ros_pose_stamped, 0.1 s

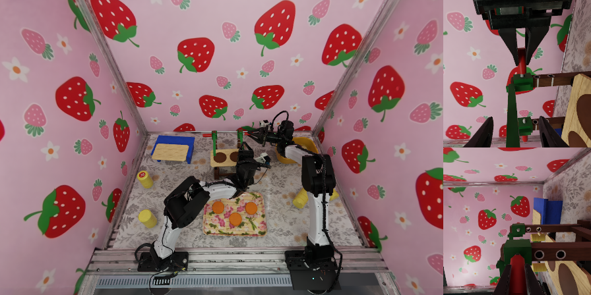R 547 -88 207, 26 97 -3, -2 -2 -100, 16. L 437 -45 223, 100 -1 -3, -3 4 -100, 52. Camera -116 63 893, 64 0 -77, -1 -100 0
right_pose: {position: {x: 0.5472, y: -0.0884, z: 0.2070}, orientation: {x: -0.709, y: 0.099, z: -0.086, w: 0.693}}
right_gripper: {position: 0.0163}
left_pose: {position: {x: 0.4372, y: -0.0451, z: 0.2232}, orientation: {x: -0.496, y: 0.519, z: -0.485, w: 0.498}}
left_gripper: {position: 0.0519}

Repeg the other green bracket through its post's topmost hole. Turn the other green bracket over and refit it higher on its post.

right_pose: {position: {x: 0.5485, y: -0.0793, z: 0.2037}, orientation: {x: -0.708, y: 0.088, z: -0.084, w: 0.696}}
right_gripper: {position: 0.0000}
left_pose: {position: {x: 0.4372, y: -0.0450, z: 0.2230}, orientation: {x: -0.496, y: 0.519, z: -0.485, w: 0.498}}
left_gripper: {position: 0.0522}
